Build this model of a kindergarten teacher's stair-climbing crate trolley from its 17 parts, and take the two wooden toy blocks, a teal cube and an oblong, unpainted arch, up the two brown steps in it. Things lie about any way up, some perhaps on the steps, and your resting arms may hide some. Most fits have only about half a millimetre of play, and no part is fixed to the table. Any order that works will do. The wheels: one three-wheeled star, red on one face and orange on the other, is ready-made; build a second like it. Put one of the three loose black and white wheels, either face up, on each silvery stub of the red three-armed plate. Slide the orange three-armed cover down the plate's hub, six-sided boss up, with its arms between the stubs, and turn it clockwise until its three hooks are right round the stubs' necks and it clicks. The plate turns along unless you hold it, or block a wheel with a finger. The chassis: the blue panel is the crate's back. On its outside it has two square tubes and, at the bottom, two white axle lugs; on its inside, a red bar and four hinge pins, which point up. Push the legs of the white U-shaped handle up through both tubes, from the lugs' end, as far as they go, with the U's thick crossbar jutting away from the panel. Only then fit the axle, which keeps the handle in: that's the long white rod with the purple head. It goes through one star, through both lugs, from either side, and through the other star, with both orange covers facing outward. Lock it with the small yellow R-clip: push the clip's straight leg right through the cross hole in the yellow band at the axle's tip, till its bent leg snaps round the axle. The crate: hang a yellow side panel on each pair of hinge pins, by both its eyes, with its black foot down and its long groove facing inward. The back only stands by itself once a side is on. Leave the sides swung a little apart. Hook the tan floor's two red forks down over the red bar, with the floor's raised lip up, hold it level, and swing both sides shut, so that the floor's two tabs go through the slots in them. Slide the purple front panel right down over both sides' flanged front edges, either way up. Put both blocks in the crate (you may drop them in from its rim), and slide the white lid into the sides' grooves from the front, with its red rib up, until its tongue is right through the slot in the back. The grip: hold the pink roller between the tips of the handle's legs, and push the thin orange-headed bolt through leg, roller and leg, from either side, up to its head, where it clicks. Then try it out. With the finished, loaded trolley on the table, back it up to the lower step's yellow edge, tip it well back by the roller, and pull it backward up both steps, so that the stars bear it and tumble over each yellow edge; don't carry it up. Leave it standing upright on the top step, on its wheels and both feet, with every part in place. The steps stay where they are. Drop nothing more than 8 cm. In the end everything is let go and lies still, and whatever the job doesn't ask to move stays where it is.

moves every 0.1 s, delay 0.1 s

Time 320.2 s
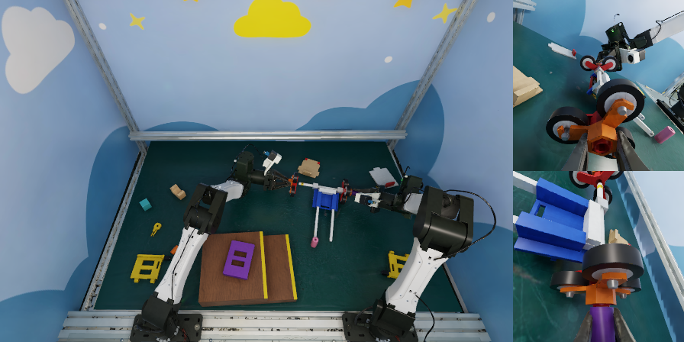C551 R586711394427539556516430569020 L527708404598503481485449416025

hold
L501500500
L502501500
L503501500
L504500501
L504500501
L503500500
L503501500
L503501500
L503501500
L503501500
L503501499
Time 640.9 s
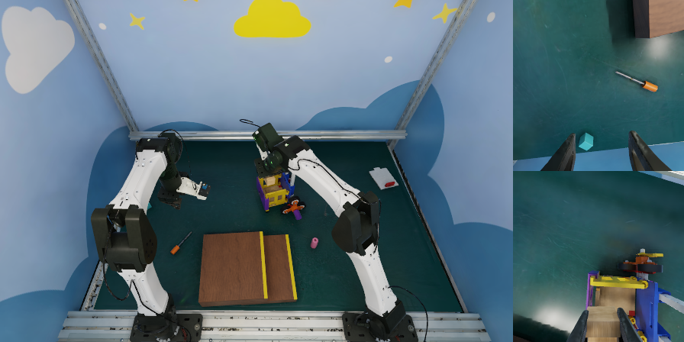C551 R503684398481587546594503534028 L432686369502600501484501401048

R509510509503506500490
R508507511504506500490
R509507510504505500490
R510508508504505499490
R509508508504505499490
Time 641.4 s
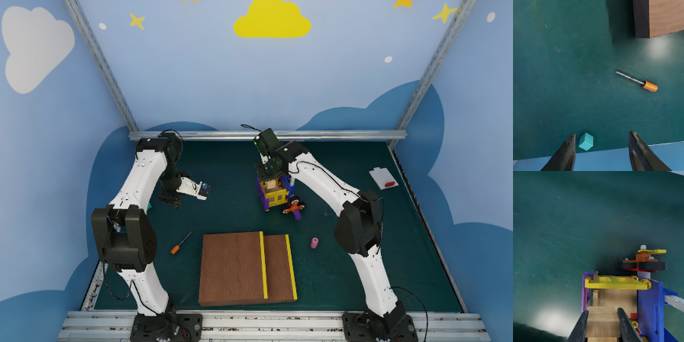C551 R503688398482587546595503532028 L432686369502600501484501401048

R508504509504505499490
R507501509504504499490
R507500508503504499490
R507500507503503499490
R508501507503503499490
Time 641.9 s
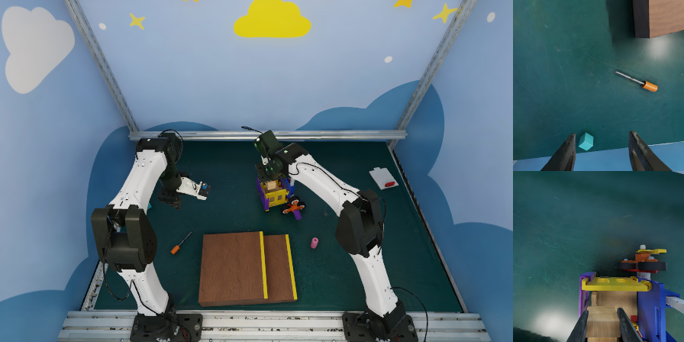C551 R504689399482586547595503531028 L432686369502600501484501401048

R508500507503503499490
R507500505502503499490
R505499504
R502499502
hold
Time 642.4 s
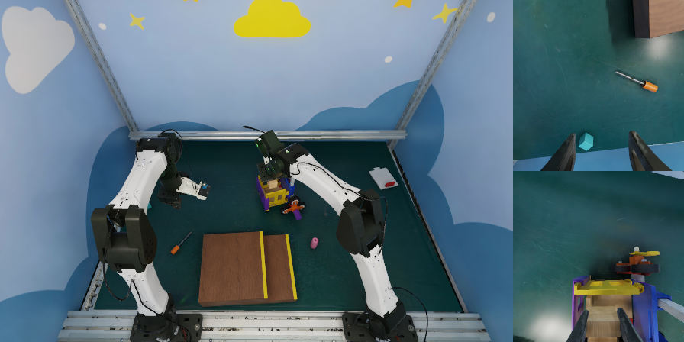C551 R505689400484585550596501528028 L432686369502600501484501401048

hold
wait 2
R500504499
R500507499
R500514500
R499517501
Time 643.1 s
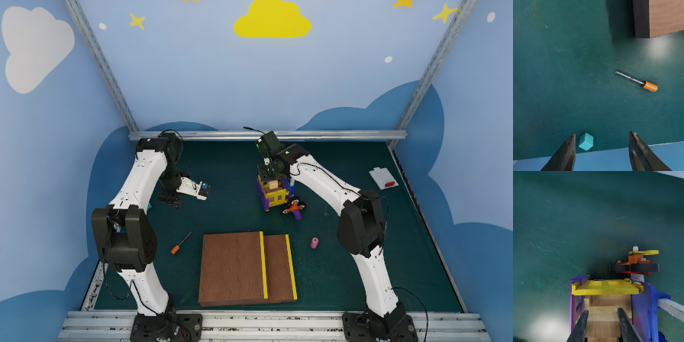C551 R506691400485585550596501528028 L432686369502600501484501401048

R498513502
R497511503
R497508503
R497510502
R498510502
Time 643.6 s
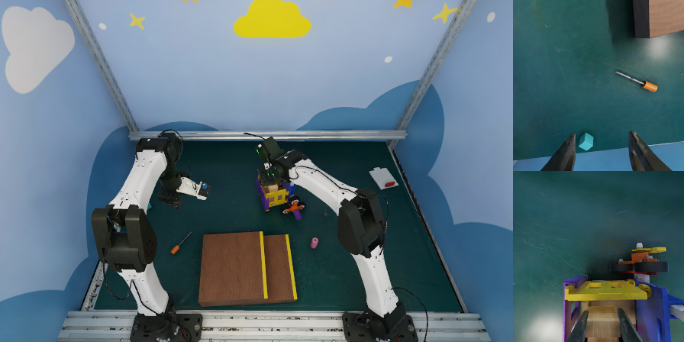C551 R506697400485586549596501528028 L432686369502600501484501401048

R497507502
R497507502
R498509501
R498509501
R498506501
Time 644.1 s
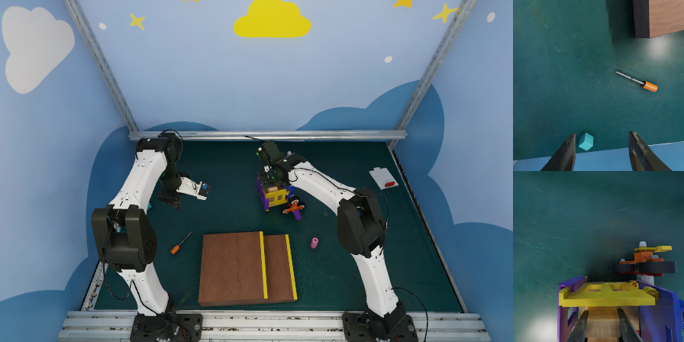C551 R506699400485585550596501528028 L432686369502600501484501401048

R498503502
R498501501
R498502501
R499502500
R499502500
R499502500
R499502500
R499502500
R499502500
R499502500
R499502500
R499502500
R499501500
R500500500
R500499500500500500514
R500500500500500500508
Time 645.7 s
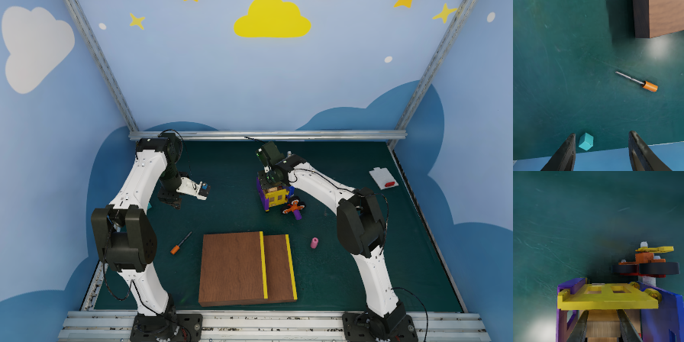C551 R506700400484585550596501528028 L432686369502600501484501401048

R500500500500500500507
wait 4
R499496497
R499492494
R501485490
R503478486
